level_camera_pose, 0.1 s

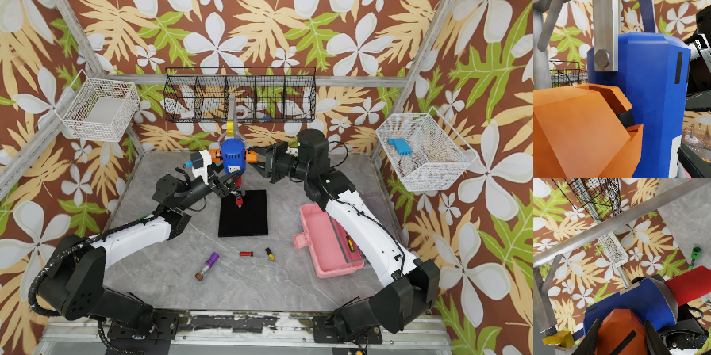R -36 483 480, -84 20 50, -6 89 -45, 36. L -88 519 478, 83 -30 48, 50 1 -86, 62. Camera 871, 0 77 64, 100 0 0
R491621370416520550494589455036 L478630369583470548550501414062

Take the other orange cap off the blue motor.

R490617368416501554492599486024 L480632368585473545547501412050
